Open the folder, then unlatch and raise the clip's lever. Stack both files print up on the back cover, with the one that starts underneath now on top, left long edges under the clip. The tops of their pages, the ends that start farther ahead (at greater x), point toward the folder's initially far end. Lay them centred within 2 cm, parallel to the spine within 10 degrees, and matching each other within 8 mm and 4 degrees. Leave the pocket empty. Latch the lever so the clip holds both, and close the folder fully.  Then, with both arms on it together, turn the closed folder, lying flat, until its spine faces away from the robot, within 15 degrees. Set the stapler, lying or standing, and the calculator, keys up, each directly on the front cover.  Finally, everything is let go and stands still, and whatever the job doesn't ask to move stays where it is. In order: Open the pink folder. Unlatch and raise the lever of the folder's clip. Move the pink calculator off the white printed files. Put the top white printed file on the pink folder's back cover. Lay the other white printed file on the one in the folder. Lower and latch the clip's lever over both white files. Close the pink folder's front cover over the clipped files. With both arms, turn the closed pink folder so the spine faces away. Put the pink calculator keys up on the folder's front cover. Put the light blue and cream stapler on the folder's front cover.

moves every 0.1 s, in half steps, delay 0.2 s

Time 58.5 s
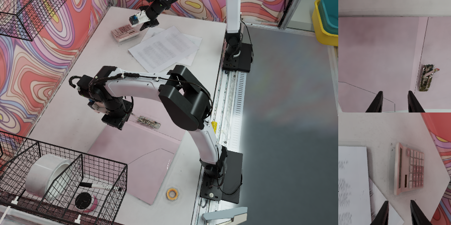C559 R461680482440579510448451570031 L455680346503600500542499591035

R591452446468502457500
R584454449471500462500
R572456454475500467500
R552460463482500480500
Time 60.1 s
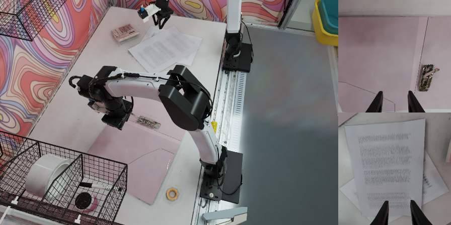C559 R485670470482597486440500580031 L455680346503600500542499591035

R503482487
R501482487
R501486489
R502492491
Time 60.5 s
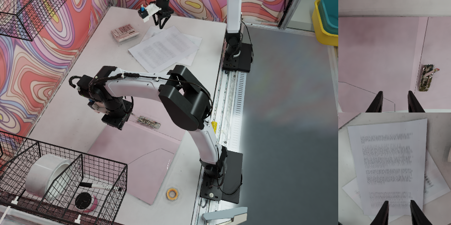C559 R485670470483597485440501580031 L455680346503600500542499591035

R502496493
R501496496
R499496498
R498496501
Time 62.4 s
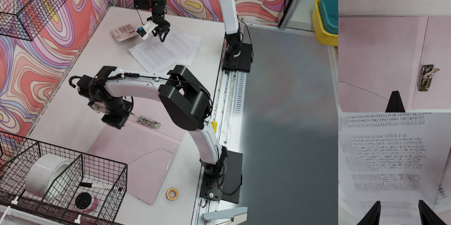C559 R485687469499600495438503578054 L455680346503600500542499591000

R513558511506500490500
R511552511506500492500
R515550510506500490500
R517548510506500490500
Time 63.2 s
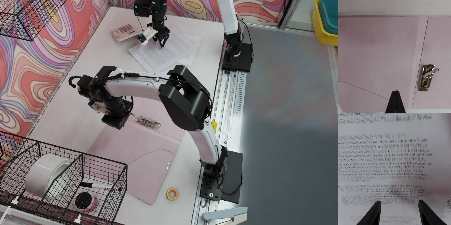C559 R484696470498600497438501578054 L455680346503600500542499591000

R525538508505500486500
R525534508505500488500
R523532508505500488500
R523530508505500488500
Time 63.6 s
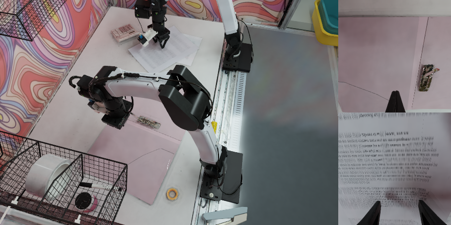C559 R485697470499600497438502578054 L455680346503600500542499591000

R525530508505500486500
R522526506503500489500
R516516506502500493500
R509510504
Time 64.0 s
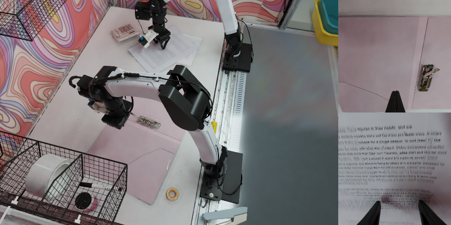C559 R486700470502600498438503579054 L455680346503600500542499591000

R509508504
R511508503
R511508503501500496495
R511508503501500496495
R511508501501500496494
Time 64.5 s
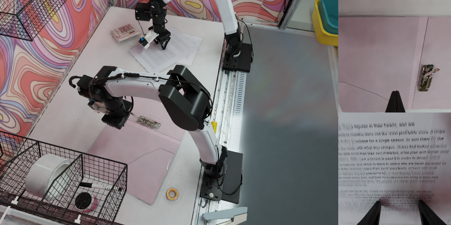C559 R486700471502600499438503579053 L455680346503600500542499591000

R510508499499500496494
R512508499498500494494
R512508499498500494494
R512508499498500494494
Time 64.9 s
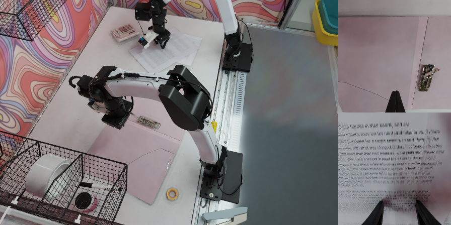C559 R486700471502600500438501579045 L455680346503600500542499591000

R512508497498500494494
R512508497498500494494
R512508499498500494494
R512508499498500494494
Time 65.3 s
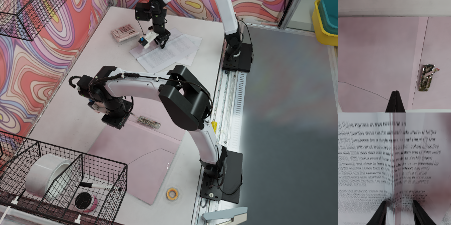C559 R486700471502600500438501579036 L455680346503600500542499591000

R512508497498500494494
R510508499498500494494
R510508497499500496494
R510508497499500496494
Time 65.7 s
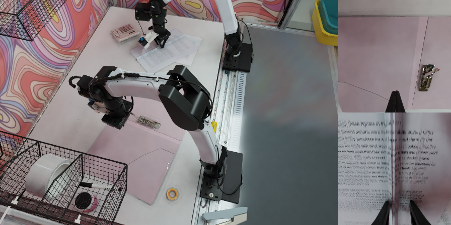C559 R486700471502600500438501579028 L455680346503600500542499591000

R510508499499500496494
R510508499499500496494
R510508499499500496494
R510508499499500496494
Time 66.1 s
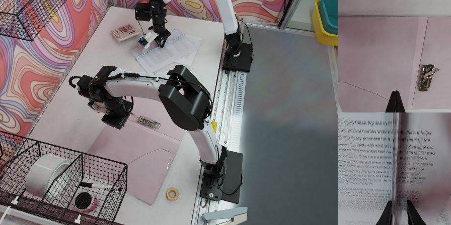C559 R486700471502600500438502579021 L455680346503600500542499591000

R510508497499500496494
R510508499499500496494
R510508499499500496495
R508508500499500496495
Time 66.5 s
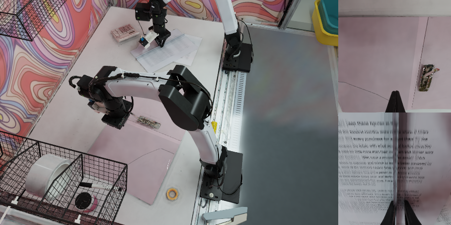C559 R487700471503600500438502579013 L455680346503600500542499591000

R508508500499500496495
R508508500499500496495
R506508500
R506508500
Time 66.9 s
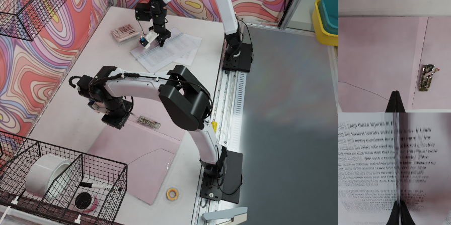C559 R487700471503600499438503579003 L455680346503600500542499591000

R506508498
R506508498
R506508498499500498507
R506508500
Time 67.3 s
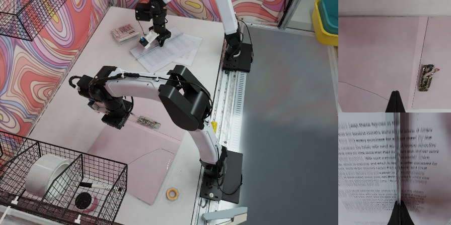C559 R487700471503600499438503579002 L455680346503600500542499591000

R506508500
R506508498
R506508498
R506508498
R506508498
R506508500
R502486499499500498490
R500464500
R498434494500504500499
R497404490501508502499
R497388472502522506499
R500378454502536508499
R508388436502544508499
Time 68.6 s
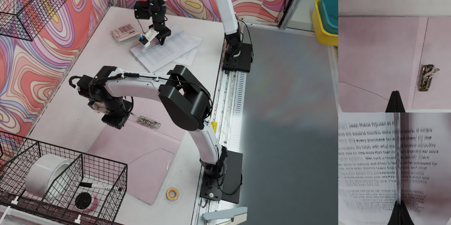C559 R488696470507600499440505580002 L455680346503600500542499591000

R511402427500550508499
R512428445500542506499
R511440441500544506499
R507446434500548508499
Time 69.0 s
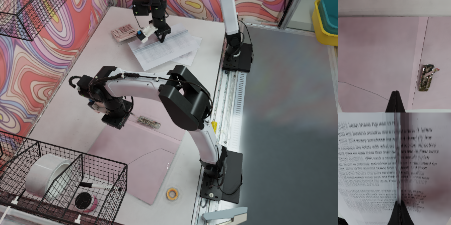C559 R489685460506600500454503589002 L455680346503600500542499591000

R501448442499538511499
R503450433499540513499
R504456431499546513499
R503460443499540513499
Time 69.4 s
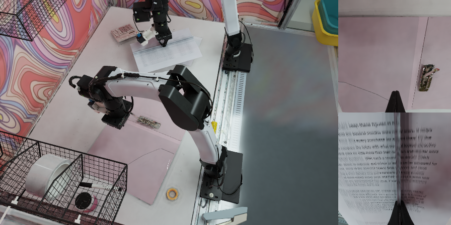C559 R491682451508600501471502596002 L455680346503600500542499591000

R507466434499542511499
R510472431499546511499
R508474444497540511499
R507478434497542511499
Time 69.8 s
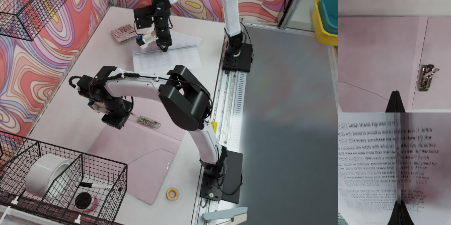C559 R493681441507600501488499599002 L455680346503600500542499591000

R504480431497548513499
R499478442495540514499
R501484435495538512499
R499488442495540512499
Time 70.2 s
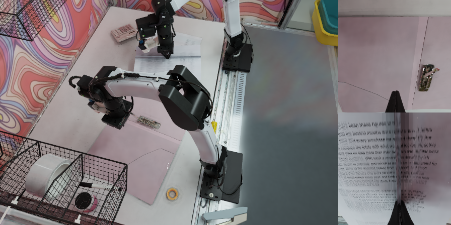C559 R496683431507600502506497600002 L455680346503600500542499591000

R499492442496540509499
R498492455496528509499
R496494462496526507499
R495496466495524505499
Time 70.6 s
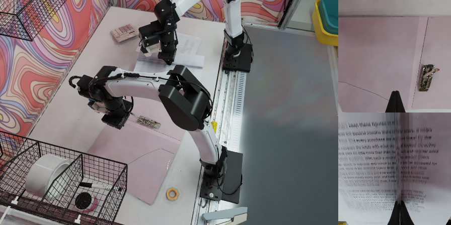C559 R498683422505600502521497598002 L455680346503600500542499591000

R497500466495522505499
R495498466495518505499
R494496471495516505499
R495496472495514505499
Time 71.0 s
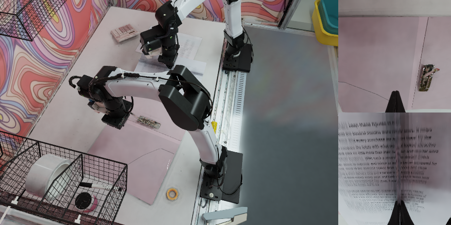C559 R499684418504600502531497595002 L455680346503600500542499591000

R495496472495514505499
R495494472495512505499
R496494476497510503499
R493492481497508503499
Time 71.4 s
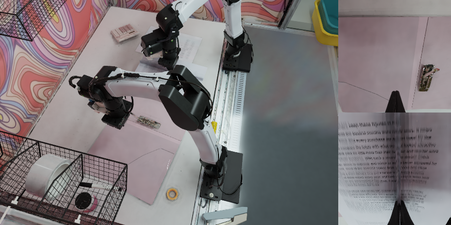C559 R499685415503600502537497593002 L455680346503600500542499591000

R492490486495504503499
R488486487493502506499
R488484487493502506499
R488484487495502505499
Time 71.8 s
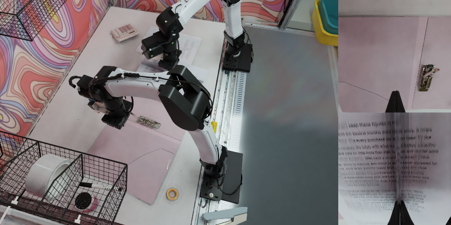C559 R500686414504600503540496592002 L455680346503600500542499591000

R489484489495500505499
R489484490495500505499
R494490493
R497492495
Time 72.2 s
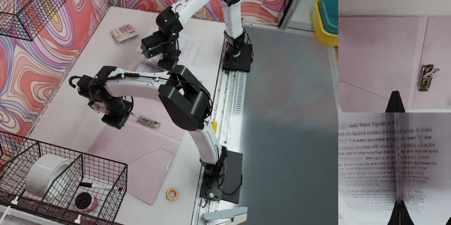C559 R499686413503600502541497591002 L455680346503600500542499591000

R499492496
R497492497
R500494500
R500496500
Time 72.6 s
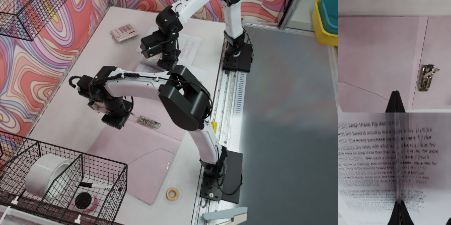C559 R498685413503600501541498591002 L455680346503600500542499591000

hold
hold
hold
hold
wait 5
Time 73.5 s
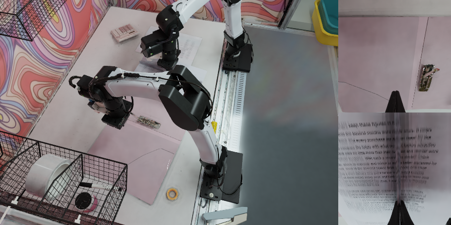C559 R498684412502600501541499591002 L455680346503600500542499591000

hold
R493524483505500497499
R484546465511500495499
R477562452515500494499
R476578449516500491499
R475582455516502491499
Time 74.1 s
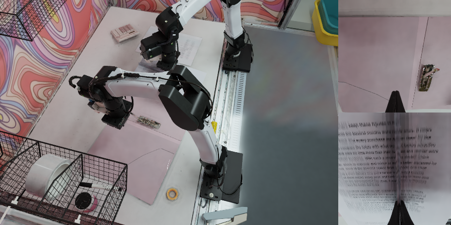C559 R497686408502600501540499592002 L455680346503600500542499591000

R472566458513504494499
R470552458510504497499
R476536465508504498499
R484528471510502497499
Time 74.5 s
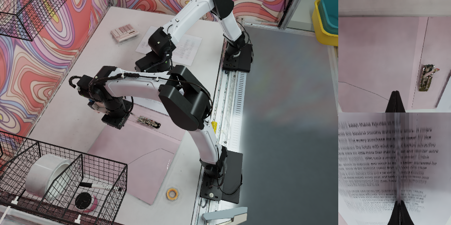C559 R493695398504600504539495592002 L455680346503600500542499591000

R490526478511502495499
R493526481512502493499
R498528494512502493499
R500528500512502493499
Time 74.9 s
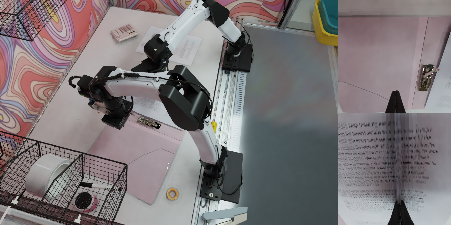C559 R488696391502600503540497592002 L455680346503600500542499591000

R503528503511502493499
R499528498511500493499
R500530500511500493499
R501530498507500494499
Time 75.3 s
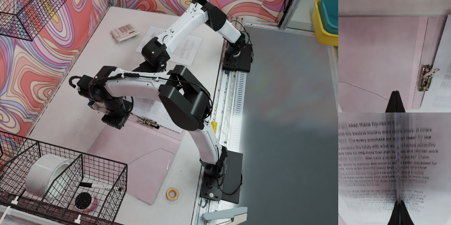C559 R487696388502600503541496591002 L455680346503600500542499591000

R502530499505500497499
R501528496501500498499
R501528498
R502528499
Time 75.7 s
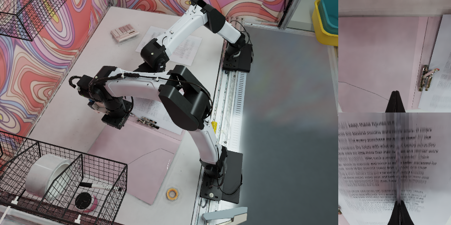C559 R486696386502600503541497591002 L455680346503600500542499591000

R502528501
R505528503503500495499
R505528503505500495499
R505528503505500495499
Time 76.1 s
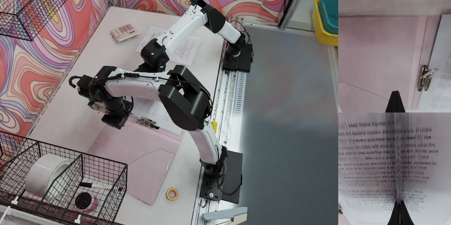C559 R486696386501600502541498591002 L455680346503600500542499591000

R505528503505500495499
R505524503
R502514501
hold
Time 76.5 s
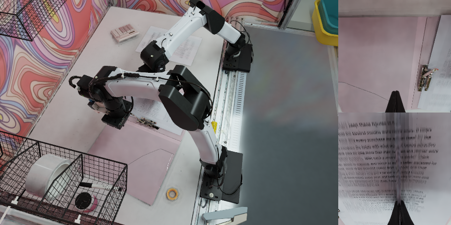C559 R486698386503600503541496591002 L455680346503600500542499591000

hold
hold
R501494502500500500540
R501488502500500500540
